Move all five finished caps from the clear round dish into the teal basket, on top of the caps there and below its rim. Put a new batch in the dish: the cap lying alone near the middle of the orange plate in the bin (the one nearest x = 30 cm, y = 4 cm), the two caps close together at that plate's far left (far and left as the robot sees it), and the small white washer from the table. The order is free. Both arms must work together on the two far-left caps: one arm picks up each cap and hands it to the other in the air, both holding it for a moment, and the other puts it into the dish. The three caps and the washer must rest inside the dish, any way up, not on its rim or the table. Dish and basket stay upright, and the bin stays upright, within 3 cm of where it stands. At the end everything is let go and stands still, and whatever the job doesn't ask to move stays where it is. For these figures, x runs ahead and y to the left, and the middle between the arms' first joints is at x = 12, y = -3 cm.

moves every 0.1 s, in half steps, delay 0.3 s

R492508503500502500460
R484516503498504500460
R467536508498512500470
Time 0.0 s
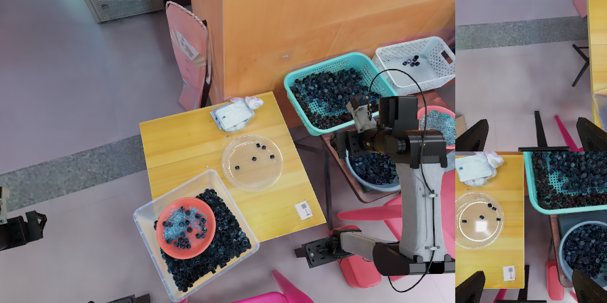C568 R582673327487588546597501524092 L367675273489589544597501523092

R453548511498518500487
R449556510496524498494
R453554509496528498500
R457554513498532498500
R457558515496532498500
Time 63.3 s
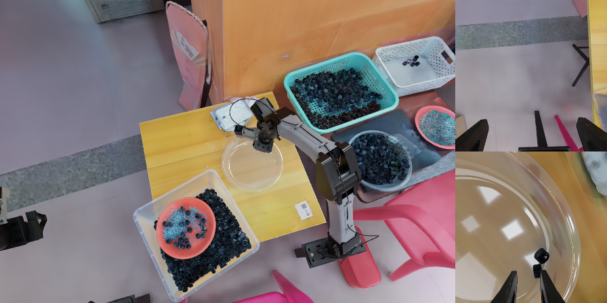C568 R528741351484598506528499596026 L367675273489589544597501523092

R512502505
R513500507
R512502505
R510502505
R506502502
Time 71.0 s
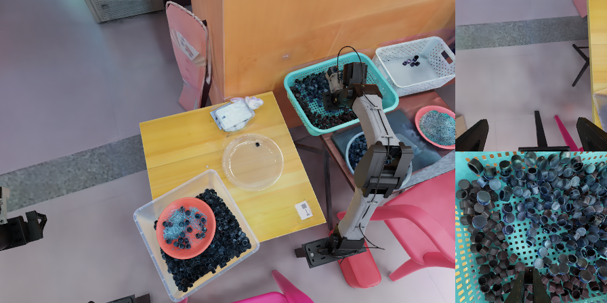C568 R597720389497588548599496513010 L367675273489589544597501523092

R587484560518536503491
R578482555516532503491
R565478543516526501491
R553474536516522501491
R544472533514520499491
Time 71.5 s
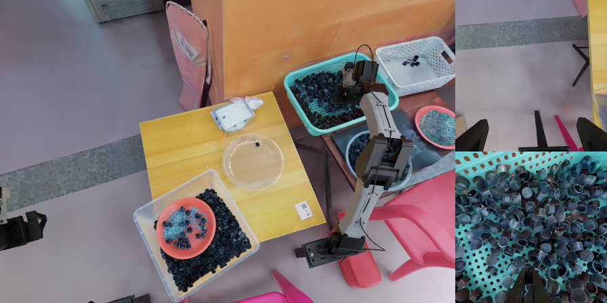C568 R612725399505585552600499492009 L367675273489589544597501523092

R542474533514518499491
R542482531512516497491
R540486527512512497491
R536480523512510497491
R530478520510508497491
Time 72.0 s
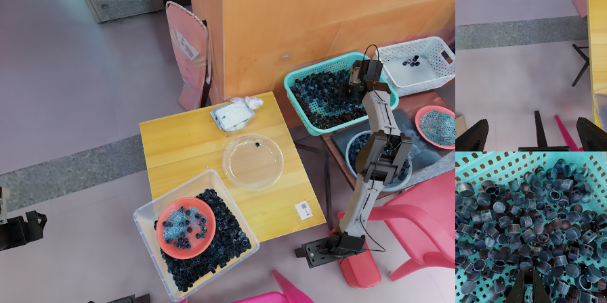C568 R617728403508584554598502482009 L367675273489589544597501523092

R525478518510506497491
R524480520510506495491
R523480518510504495491
R523482516510504495491
R523482514508504497491
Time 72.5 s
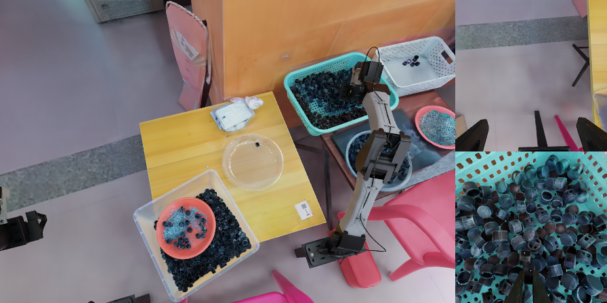C568 R620731404510583555598502480009 L367675273489589544597501523092

R521486509506504498491
R519488507506504498491
R517484507506504498491
R514486505
R514488503502504498517
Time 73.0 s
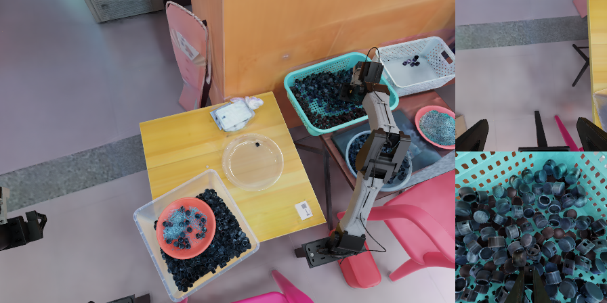C568 R621731406510582556598502479009 L367675273489589544597501523092

R514488503502504498517
R514488503504504498513
R514488503
R512488503
R508488503
